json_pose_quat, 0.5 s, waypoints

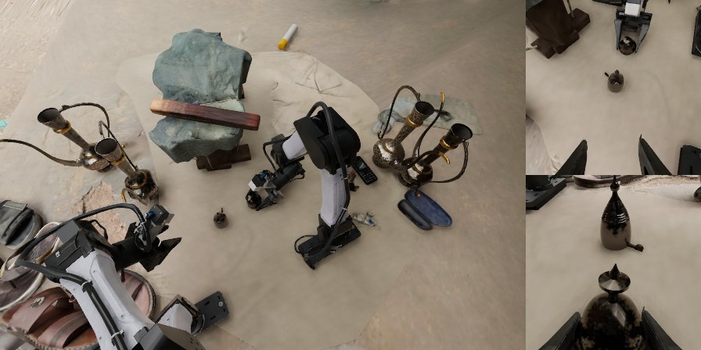R 232 -84 13, -10 90 -42, 100 9 -3, 53. L 189 171 179, 22 -68 -70, -94 -33 1, 44. Camera -78 51 823, 42 -23 -88, -48 -88 0
{"right": {"position": [0.232, -0.084, 0.013], "rotation": [0.405, -0.575, -0.618, -0.352], "gripper": 0.053}, "left": {"position": [0.189, 0.171, 0.179], "rotation": [0.230, 0.753, -0.532, 0.312], "gripper": 0.044}}

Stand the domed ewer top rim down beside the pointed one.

{"right": {"position": [0.232, -0.078, 0.011], "rotation": [0.413, -0.561, -0.616, -0.367], "gripper": 0.012}, "left": {"position": [0.189, 0.171, 0.180], "rotation": [0.231, 0.753, -0.532, 0.312], "gripper": 0.045}}
